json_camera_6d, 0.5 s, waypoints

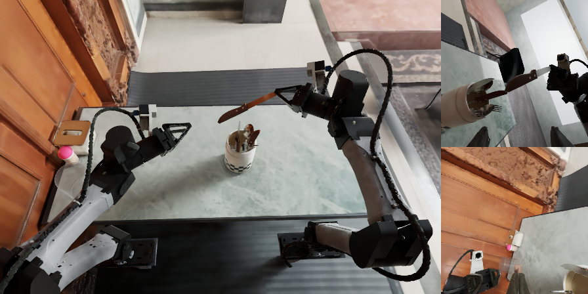R 165 -154 704, -79 -40 47, 42 21 88, 2. L -100 -49 706, 79 -47 38, 32 -21 -92, 56. Camera 892, 1 -51 -86
{"right": {"position": [0.165, -0.154, 0.704], "rotation": [0.451, -0.892, 0.000, 0.423, 0.213, 0.881], "gripper": 0.002}, "left": {"position": [-0.100, -0.049, 0.706], "rotation": [-0.517, -0.856, 0.020, 0.319, -0.214, -0.923], "gripper": 0.056}}

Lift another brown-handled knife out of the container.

{"right": {"position": [0.141, -0.133, 0.699], "rotation": [0.701, -0.695, 0.157, 0.091, 0.307, 0.947], "gripper": 0.000}, "left": {"position": [-0.089, -0.062, 0.704], "rotation": [-0.761, -0.603, 0.241, -0.048, -0.318, -0.947], "gripper": 0.056}}
